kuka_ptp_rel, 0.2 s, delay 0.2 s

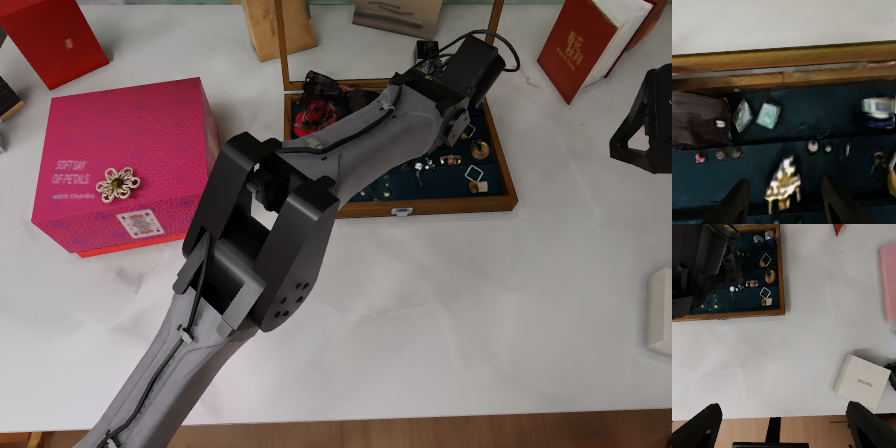R joints -13 77 98 -84 -5 -12, 275 -272 305, 44 0 -90, 0 -100 0, 92. L joints -40 151 135 -39 -26 -32, 531 -120 45, 67 1 -74, -1 -100 -2, 54. Camera 56 -2 559, 49 1 -87, 1 -100 0

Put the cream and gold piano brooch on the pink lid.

L: PTP_REL {A1 0.01, A2 0.06, A3 0.07, A4 -0.03, A5 0.01, A6 0.01}
L: GRIP(52.8)
